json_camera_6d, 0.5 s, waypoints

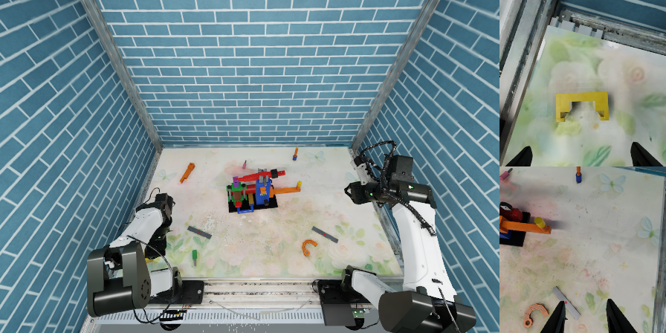R 359 82 717, -14 5 99, 97 -18 15, 35. L -375 304 778, -47 67 57, -31 -73 61, 83. Camera 861, -1 -64 -77
{"right": {"position": [0.359, 0.082, 0.717], "rotation": [-0.189, -0.982, 0.027, 0.972, -0.183, 0.150], "gripper": 0.035}, "left": {"position": [-0.375, 0.304, 0.778], "rotation": [-0.825, -0.116, -0.553, -0.308, -0.729, 0.611], "gripper": 0.083}}

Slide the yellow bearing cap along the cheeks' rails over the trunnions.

{"right": {"position": [0.359, 0.082, 0.717], "rotation": [-0.189, -0.982, 0.027, 0.972, -0.183, 0.150], "gripper": 0.035}, "left": {"position": [-0.402, 0.345, 0.815], "rotation": [-0.828, -0.106, -0.550, -0.308, -0.734, 0.606], "gripper": 0.084}}
